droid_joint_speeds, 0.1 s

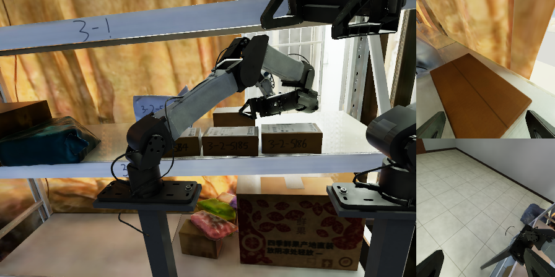R joints 97 32 53 -50 -28 -27, -102 -43 294, -56 72 -42, 71 67 20, 92. L joints -43 158 135 -87 -72 -105, 453 27 56, 57 77 -30, 78 -62 -11, 91. Camera -414 5 278, 92 20 -34, 17 -98 -9

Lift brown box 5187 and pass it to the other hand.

[0.00, 0.00, 0.00, 0.00, 0.00, 0.00, 0.01, 0.12, 0.09, 0.15, 0.12, -0.08, 0.21, 0.00]
